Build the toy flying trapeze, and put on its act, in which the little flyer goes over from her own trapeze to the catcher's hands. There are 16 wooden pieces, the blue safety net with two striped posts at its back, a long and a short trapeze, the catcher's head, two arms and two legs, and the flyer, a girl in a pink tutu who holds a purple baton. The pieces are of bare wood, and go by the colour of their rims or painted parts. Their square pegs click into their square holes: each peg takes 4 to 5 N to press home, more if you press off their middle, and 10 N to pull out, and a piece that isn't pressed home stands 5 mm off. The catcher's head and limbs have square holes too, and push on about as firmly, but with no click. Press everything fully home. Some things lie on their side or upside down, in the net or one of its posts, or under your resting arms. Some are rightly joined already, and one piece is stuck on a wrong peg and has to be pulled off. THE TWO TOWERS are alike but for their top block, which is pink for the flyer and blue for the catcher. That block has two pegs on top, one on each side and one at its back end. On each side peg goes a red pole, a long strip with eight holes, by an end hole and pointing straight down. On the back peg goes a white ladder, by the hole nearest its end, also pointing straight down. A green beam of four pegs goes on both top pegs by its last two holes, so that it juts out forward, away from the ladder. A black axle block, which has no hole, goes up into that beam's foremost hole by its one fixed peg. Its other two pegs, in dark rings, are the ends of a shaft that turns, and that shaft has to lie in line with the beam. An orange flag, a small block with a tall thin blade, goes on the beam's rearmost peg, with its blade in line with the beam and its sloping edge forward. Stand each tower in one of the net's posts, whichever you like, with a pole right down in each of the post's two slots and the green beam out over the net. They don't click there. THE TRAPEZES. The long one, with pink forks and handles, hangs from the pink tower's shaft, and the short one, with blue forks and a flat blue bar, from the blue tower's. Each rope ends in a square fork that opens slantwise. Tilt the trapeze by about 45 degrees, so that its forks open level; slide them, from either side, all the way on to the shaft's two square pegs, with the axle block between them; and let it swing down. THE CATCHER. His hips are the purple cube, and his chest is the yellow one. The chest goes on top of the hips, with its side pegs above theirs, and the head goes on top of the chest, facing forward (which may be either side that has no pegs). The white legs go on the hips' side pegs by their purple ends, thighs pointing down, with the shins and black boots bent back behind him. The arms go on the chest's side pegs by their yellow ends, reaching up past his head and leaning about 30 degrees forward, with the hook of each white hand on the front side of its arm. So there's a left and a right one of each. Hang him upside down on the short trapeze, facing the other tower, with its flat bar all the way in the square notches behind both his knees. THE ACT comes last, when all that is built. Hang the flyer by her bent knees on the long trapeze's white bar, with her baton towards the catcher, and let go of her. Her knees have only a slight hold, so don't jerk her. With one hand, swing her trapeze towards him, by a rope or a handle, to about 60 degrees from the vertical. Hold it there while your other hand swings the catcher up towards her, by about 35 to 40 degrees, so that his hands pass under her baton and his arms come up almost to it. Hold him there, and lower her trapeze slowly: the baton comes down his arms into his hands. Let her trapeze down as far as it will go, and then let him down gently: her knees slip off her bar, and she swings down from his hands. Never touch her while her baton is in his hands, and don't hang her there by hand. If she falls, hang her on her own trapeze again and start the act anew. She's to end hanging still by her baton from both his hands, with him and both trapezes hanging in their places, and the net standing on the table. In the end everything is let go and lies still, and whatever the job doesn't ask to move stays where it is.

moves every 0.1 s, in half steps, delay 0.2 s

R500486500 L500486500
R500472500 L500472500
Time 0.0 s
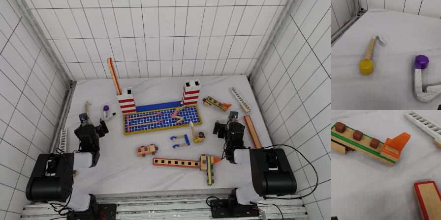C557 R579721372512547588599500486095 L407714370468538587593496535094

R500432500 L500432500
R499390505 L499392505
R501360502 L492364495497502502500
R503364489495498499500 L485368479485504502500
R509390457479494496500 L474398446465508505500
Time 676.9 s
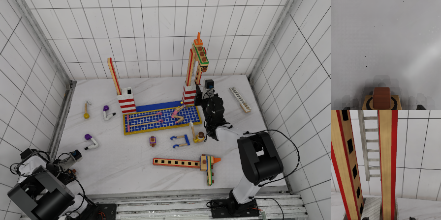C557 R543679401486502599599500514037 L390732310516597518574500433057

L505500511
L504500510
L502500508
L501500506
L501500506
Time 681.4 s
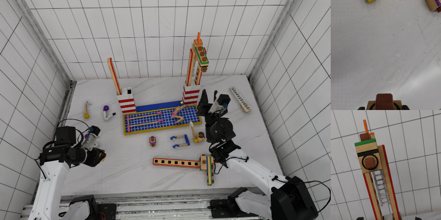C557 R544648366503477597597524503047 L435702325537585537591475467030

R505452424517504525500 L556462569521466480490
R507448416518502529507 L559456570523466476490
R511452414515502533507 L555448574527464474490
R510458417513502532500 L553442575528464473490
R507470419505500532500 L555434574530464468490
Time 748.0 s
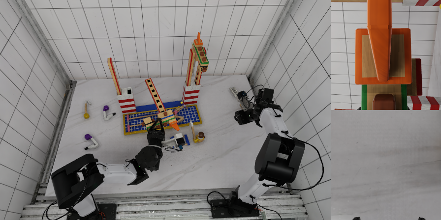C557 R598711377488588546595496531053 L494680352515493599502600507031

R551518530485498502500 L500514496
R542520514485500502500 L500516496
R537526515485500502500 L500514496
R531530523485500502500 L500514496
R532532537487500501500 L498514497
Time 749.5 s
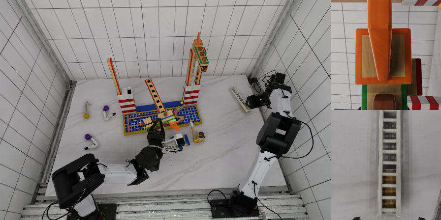C557 R616715401489590543595497531053 L494681352515493599502600507031

R499530494488502500500 L498510497
R499532494488502500500 L499508498
R497530488486502499500 L501504497
R499526487487502498500
R498522485488502500500
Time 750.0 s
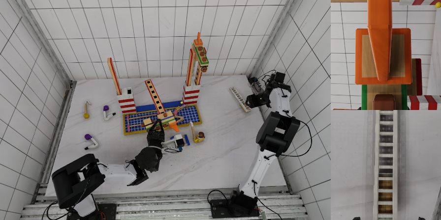C557 R616717402489590543595498531053 L494682352515494599501600506031

R496524482488502500500
R496524482488502500500
R496524482488502500500
R496524482488502500500
R496524482488502500500
R494524483488502500500
R495522484488500500500
R494518487491500501500
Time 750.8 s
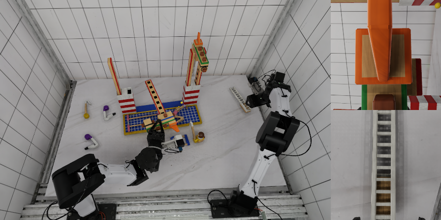C557 R617717402490590541595497530053 L494682351515494599501600506031

R495514491494500501500
R494510494
R495510496
R495510496
R495510496
R495510496
R495510496
R495510496
R497508495
R497506495
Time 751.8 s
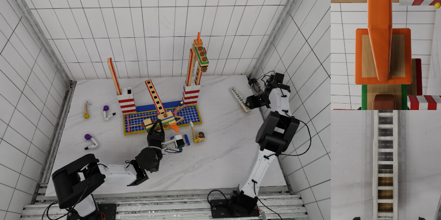C557 R616719401489591539595498530053 L494682351515494599501600506031

R498504497
R498504497
hold
R499502498
R501502497
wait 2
R498512504
R497524507
R495538515
R495544519
R496536521
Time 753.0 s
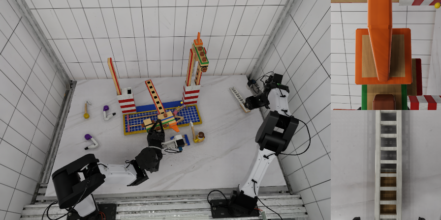C557 R615723401488592537595500530053 L494682351515494599501600506031

R498528520
R501518521
R503510520
R502510515
R502510515
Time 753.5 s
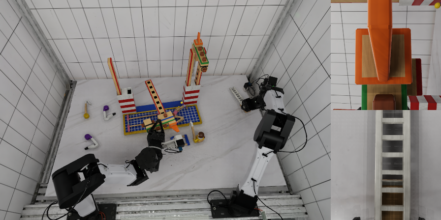C557 R614729403488592536595500530053 L494682351515494599501600506031

R502510515
R500514516
R500516516
R501510513
R503502512
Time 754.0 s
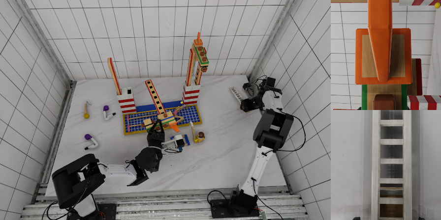C557 R614732404488592536595500530053 L494682351515494599501600506031

R505496511
R504496510
R504496510
R504496510
R502496508
R502496508
R502496508
R502496508
R502496508
R502496508
R502496508
R501498506
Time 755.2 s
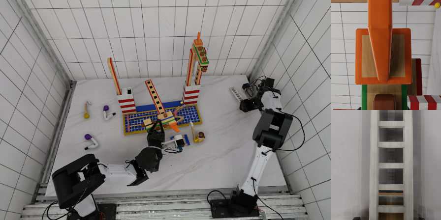C557 R614732405489592537595500530053 L494682351515494599501600506031

R502498503
R502498503
R502498503
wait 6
R501498502501500502460
R501498502501500502460
R501498502501500502466
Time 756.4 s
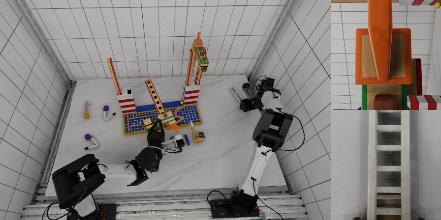C557 R614732405489592538595499530034 L494682351515494599501600506031

R501498502501500502470
R501498502501500502470
R501498502501500502470
R500484500
R498470501
R498450501
R497436499
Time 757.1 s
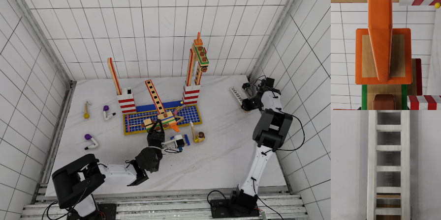C557 R615731406489592538595499530031 L494682351515494599501600506031

R499430487
R500430474497502502490
R492408453495514508490
R490372441498526508490
R482352436502538511490
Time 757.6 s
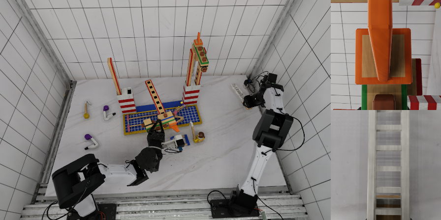C557 R614724403488593535596502527031 L494682351515494599501600506031

R471352433505546511490
R464382433501552513490
R458414434496554516490
R452434440495554519490
R448442442495554519490
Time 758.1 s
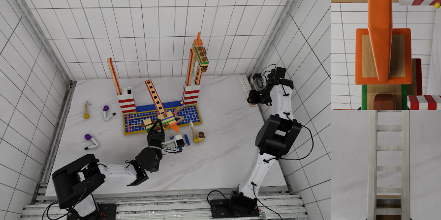C557 R609703394491592539599510500031 L494682351515494599501600506031

R447440443498554520490
R449438444503556520490
R449440447504556518490
R450446449505556520490
R449450454508554521490
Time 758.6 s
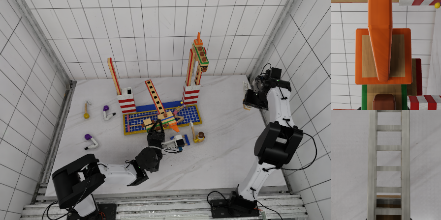C557 R598696384490592538592523469031 L494682351515494599501600506031

R450456456509554523490
R448462457510552524490
R446464458511552526490
R444468459512550528490
R442470463514548531490
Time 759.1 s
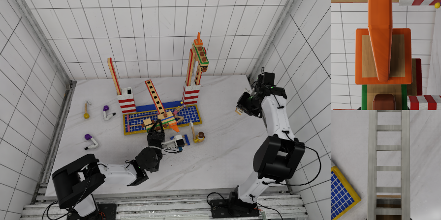C557 R586694374488590541574536443031 L494682351515494599501600506031

R439472465515546536490
R438476468516544537490
R435480470516540542490
R432482473515536544490
R428482478516530546490
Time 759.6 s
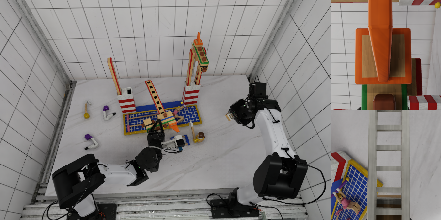C557 R574694365479586547547551427031 L494682351515494599501600506031

R424482483519526550490
R422480487520520551490
R420476492521514553490
R420468500523506554490
R419464502526498554490
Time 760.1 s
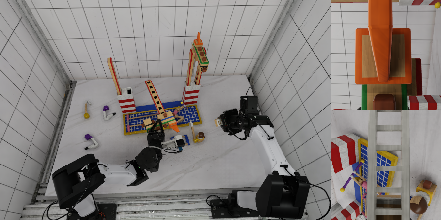C557 R559697360462576553519563424031 L494682351515494599501600506031

R419456505530490552490
R420448507533482550490
R423438507539476544490
R427432507541470540490
R433428506545466536490
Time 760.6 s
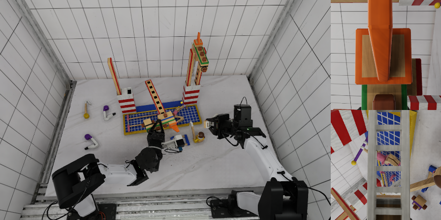C557 R546697359440558555503571429031 L494682351515494599501600506031

R438428505548464532490
R444436504549462526490
R448440499550460524490
R454442498552460520490
R457442496554460516490
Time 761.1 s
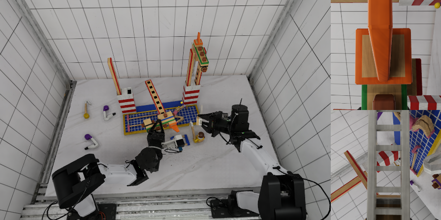C557 R535689361419531550500584446031 L494682351515494599501600506031

R459444494558460514490
R463448492560460510490
R464452494564462508490
R465452496564462505490
R460454503568464503490
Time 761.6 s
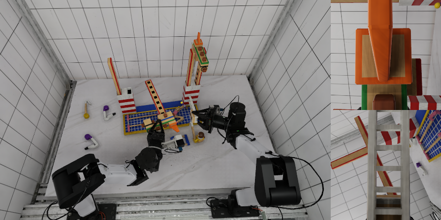C557 R529686363408515537501593464031 L494682351515494599501600506031

R457450510570466504490
R456452513565474503490
R460456511553482503490
R467458508543488502490
R475462508536492501490
